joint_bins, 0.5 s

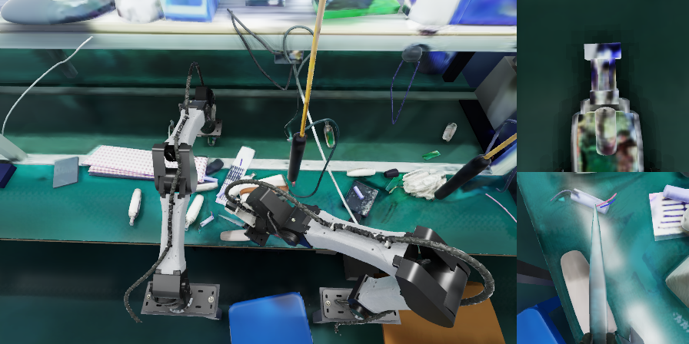R joints 56 83 49 -19 -7 -8, 189 69 97, 23 56 -79, 92 -40 -1, 9. L joints -1 151 135 -52 0 0, 593 232 10, 37 -1 -93, -3 -100 0, 49. Camera -80 12 836, 52 3 -85, 3 -100 -2

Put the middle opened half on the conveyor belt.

128 128 127 130 127 129 0 128 128 128 128 128 128 138
